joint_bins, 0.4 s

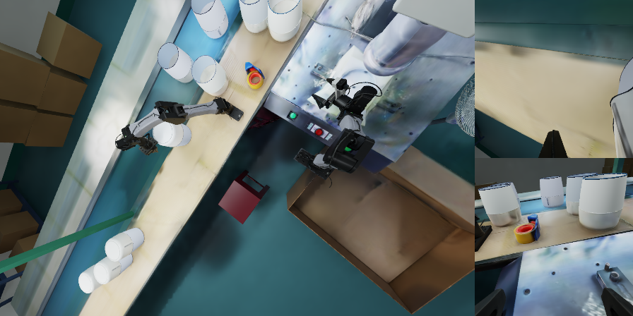R joints 7 96 39 25 -72 -25, 315 -104 130, 14 98 -15, 98 -16 -11, 92. L joints 151 131 135 -72 -13 62, -477 524 153, -42 -4 -91, 91 1 -42, 0. Camera -38 -136 982, -19 21 -96, 54 -79 -28

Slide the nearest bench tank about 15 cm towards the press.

128 128 128 128 128 128 255 129 128 119 127 135 126 0
